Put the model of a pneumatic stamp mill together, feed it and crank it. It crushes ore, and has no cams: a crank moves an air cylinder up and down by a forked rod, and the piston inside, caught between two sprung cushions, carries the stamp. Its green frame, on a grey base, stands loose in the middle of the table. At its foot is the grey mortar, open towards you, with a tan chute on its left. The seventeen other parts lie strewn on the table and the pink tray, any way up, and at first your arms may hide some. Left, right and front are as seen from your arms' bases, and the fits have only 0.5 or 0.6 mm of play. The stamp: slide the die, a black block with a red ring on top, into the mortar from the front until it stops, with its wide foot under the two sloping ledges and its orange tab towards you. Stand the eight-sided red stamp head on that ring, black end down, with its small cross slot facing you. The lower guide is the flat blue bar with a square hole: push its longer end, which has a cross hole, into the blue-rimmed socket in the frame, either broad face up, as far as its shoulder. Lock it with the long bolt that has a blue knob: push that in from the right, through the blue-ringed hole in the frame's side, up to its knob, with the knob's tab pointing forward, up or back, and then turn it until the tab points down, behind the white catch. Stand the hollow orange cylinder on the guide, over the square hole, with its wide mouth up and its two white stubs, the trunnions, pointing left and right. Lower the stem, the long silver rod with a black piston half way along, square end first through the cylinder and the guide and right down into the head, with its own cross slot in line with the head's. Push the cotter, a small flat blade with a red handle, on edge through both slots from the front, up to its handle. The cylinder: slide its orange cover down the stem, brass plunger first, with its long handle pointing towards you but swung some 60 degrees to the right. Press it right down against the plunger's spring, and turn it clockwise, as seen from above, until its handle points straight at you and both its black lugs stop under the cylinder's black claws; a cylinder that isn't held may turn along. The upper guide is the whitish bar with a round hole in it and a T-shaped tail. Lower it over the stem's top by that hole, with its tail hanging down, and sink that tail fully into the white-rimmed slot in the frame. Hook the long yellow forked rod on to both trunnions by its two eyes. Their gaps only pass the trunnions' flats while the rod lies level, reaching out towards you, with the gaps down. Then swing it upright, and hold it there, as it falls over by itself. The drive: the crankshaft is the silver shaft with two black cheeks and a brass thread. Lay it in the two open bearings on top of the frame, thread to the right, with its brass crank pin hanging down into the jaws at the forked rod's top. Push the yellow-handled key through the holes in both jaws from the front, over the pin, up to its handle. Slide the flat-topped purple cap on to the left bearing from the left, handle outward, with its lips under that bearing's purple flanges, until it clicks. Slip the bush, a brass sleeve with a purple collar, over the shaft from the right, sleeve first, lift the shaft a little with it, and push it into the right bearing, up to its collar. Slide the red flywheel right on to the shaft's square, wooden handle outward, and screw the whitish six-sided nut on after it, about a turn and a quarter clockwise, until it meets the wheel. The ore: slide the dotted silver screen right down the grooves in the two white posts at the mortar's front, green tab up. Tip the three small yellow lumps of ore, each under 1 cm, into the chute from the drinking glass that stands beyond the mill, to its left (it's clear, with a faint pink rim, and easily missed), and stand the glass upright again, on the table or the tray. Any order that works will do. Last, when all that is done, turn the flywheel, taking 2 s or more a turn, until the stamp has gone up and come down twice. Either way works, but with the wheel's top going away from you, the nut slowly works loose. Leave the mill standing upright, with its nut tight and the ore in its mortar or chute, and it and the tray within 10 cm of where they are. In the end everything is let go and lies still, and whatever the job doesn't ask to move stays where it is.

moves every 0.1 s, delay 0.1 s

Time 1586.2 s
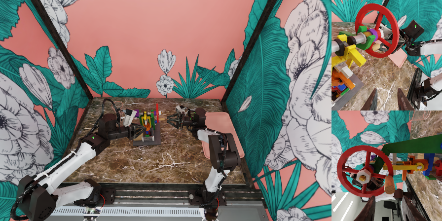C551 R503671373401504510504600505038 L473660348587535536550444434031

L504500499499500501500
L504502498
L503501499
L502501500
L501501501
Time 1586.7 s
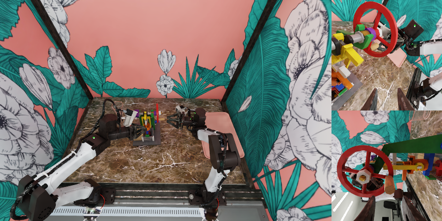C551 R503671373401504510504600505038 L474660348587535536550444434031

L501502501
L501501501
L501501501
L501501501
L501501501
L501502501
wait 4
R496501500
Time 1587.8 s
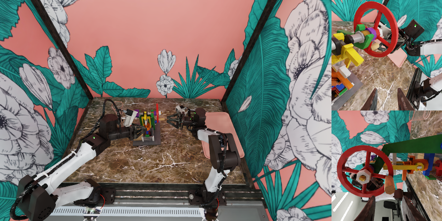C551 R503671373401504510504600505038 L474660348586535536550444434031

R492501500
R487501501
R485501501
R488501503
R490500505 L501498500
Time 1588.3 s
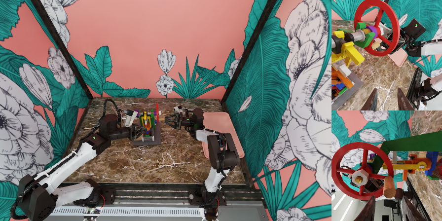C551 R499671372400504508504600504038 L474661348586536536551444435031

R491499507 L501497500
R490498507 L501497500
R490498506 L500497501
R491498506 L500498501
R491498505
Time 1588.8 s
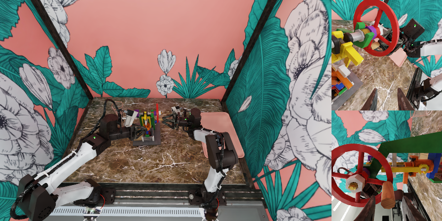C551 R496671372400504508504600504038 L474661348586536536551444435031

R494498506
R496498505 L500498500
R498497505 L500498500
R498498505 L500498501
R498498504 L500498501
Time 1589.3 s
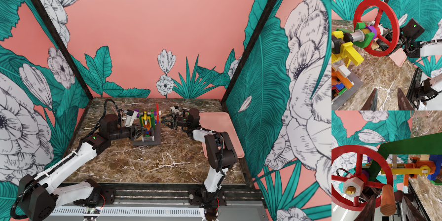C551 R494671372400504509504600504038 L474661348586536536551444435031

R498498504 L500498500
R498498504
R498498504
R498498504
R498498503
R499499502
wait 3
R500500501500500500495
R500500501500500500495
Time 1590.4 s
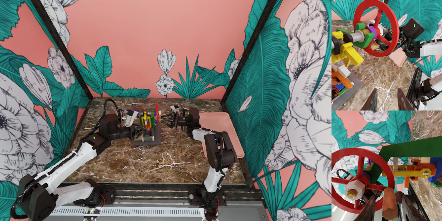C551 R494671373401504509504600505037 L474661348586536536551444435031

R500500500500500500495
R500500500500500500495
R500500500500500500495
R500500500500500500495
R500500500500500500495
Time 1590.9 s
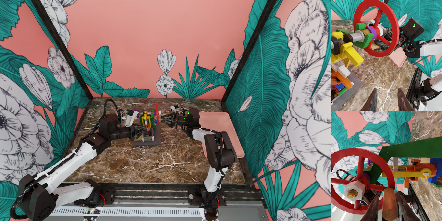C551 R494671373401504509504600505029 L474661348586536536551444435031

R500500500500500500495
R500500500500500500495
R500500500500500500495
R500500500500500500495
R500500500500500500495
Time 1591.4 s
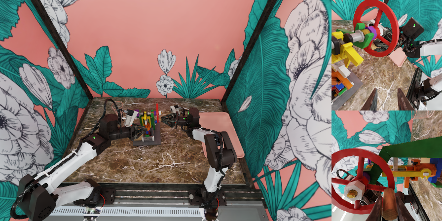C551 R494671373401504509504600505019 L474661348586536536551444435031

R500500500500500500495
R500499500500500500495
R500499500500500500495
R500499500500500500495
R500499500500500500509
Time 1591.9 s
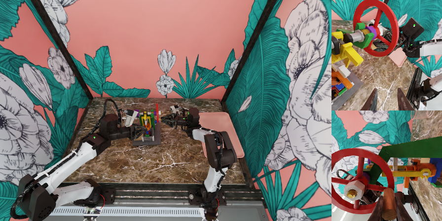C551 R494671373401504509504600505017 L474661348586536536551444435031

hold
hold
hold
R501500503
R502501506
R501502513498499500500
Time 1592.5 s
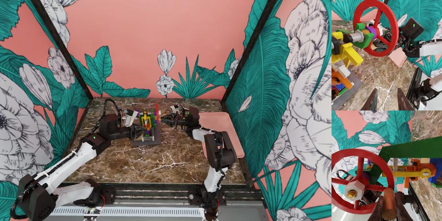C551 R494671374401504509504600505017 L474661348586536536551444435031

R501503518497499499500
R502499522497499499500
R502495522
R502490520
R502487518
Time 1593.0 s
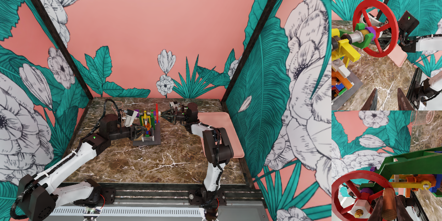C551 R493669382401504510505600503017 L474661348586536536551444435031

R502480513500499500500
R503474508
R503470503
R504467499501499500500
R502465493
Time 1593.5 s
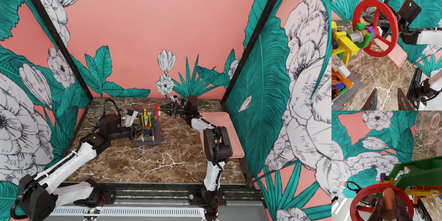C551 R492662388400505509505600502017 L474661348586536536551444435031

R500461487503501501500
R501463481504501501500
R502467476503501501500
R502473470
R502480467
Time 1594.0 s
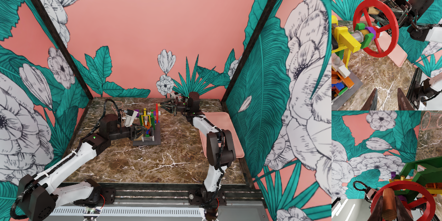C551 R493652385401504511505600502017 L474661348586536536551444435031

R502488466502499500500
R502492465503499501500
R502499465504499501500
R502504466504499501500
R502511469503499501500
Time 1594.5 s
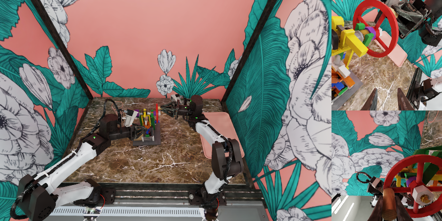C551 R493647374401503511504600505017 L474661348586536536551444435031

R501516472
R501521476
R501524480
R500531487499500500500
R499537493498500499500
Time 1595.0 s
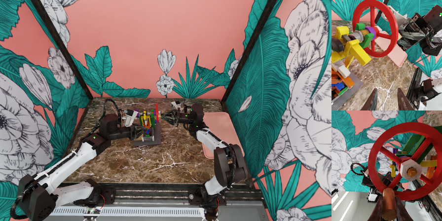C551 R494654365401503510503600507017 L474661348586536536551444435031

R500537500
R502537505
R501529512502500500500
R501519516505500501500
R501513520506500501500
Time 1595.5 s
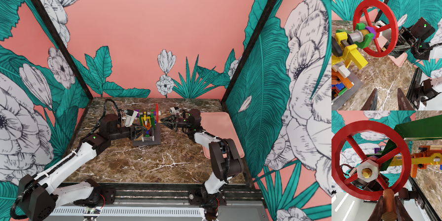C551 R494666366400504508505600502016 L474661348586536536551444435031

R501510522506500501500
R501508524503500500500
R501508525501500500500
R501505525
R501503525499499499500
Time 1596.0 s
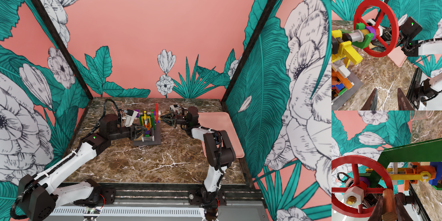C551 R493671377401504510504600503016 L474661348586536536551444435031

R501497523
R501492521
R500488517
R501486515
R502477508500500500500
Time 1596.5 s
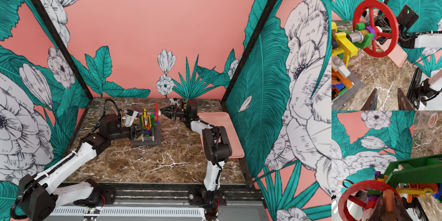C551 R492666386401504510504600504016 L474661348586536536551444435031

R503469502502500500500
R502471497
R501470494
R502468489
R503467485503500501500
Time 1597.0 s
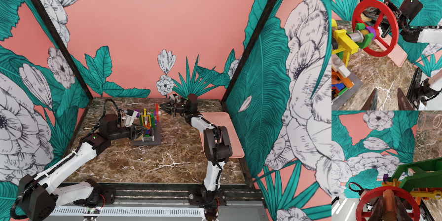C551 R492659388401505509505600501016 L474661348586536536551444435031

R503466478504500501500
R503466473504499501500
R502473472503499501500
R502483474
R502492479
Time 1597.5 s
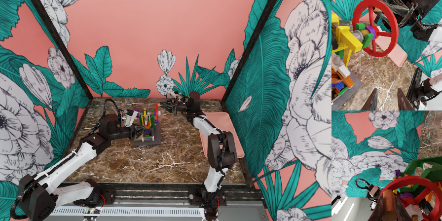C551 R492649383401504510504600504016 L474661348586536536551444435031

R502495482
R501495483
R501496482
R501497482
R501498483
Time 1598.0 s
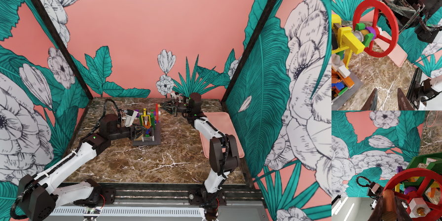C551 R493648380401503512504600504016 L474661348586536536551444435031

R501498486
R501499488
R501499489
R501499489
R501499489
R501499489
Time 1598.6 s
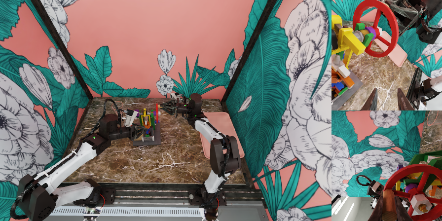C551 R493647378401503512504600504016 L474661348586536536551444435031

R501499491
R500500495
R500500498
hold
hold
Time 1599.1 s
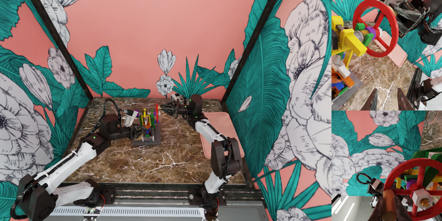C551 R493647376401503511504600504016 L474661348586536536551444435031

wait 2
R500500494501497500500
R499500490501496499500
R500500486503498500500
R501500484505500500500
R501505480505501501500
R501509481505501501500
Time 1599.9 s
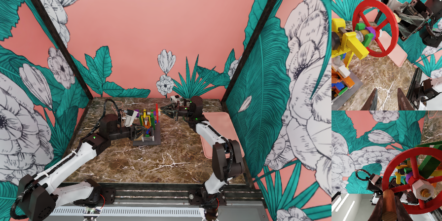C551 R493648372400504509504600504016 L474661348586536536551444435031

R501513484505501501500
R501515487504501501500
R500521493503502500500
R499526498502502500500
R499526502503501500500
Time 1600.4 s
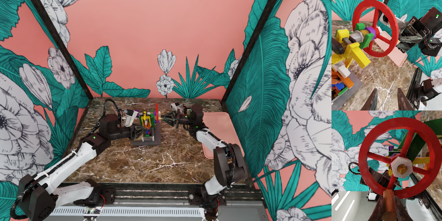C551 R494656365400504508504600503016 L474661348586536536551444435031

R499526506505500501500
R499525511505499501500
R499525516505499501500
R499521522504500501500
R499518526504501500500
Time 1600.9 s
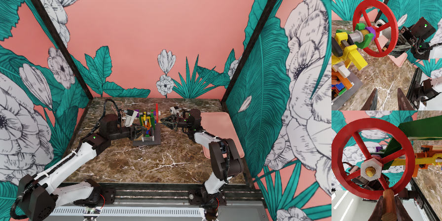C551 R494665366400503507504600505016 L474661348586536536551444435031

R499513530503501500500
R499510533
R498508536500501500500
R498508537497502499500
R498500536497502499500
